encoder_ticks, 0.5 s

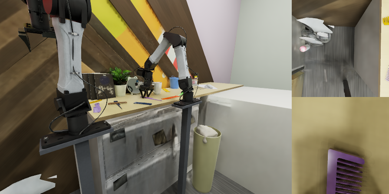R joints 14 103 57 -34 0 -1, 323 -228 14, 17 5 -98, 27 -96 0, 64. L joints 13 77 97 -84 6 12, 273 358 309, 44 0 -90, 0 -100 0, 92. Camera -448 375 230, 77 -60 -22, -62 -79 -1
2209,3217,2693,1661,2045,2034,64,2201,2927,3154,1089,2117,2185,92

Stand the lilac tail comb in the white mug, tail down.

2207,3207,2683,1660,2044,2032,0,2201,2927,3154,1089,2117,2185,92
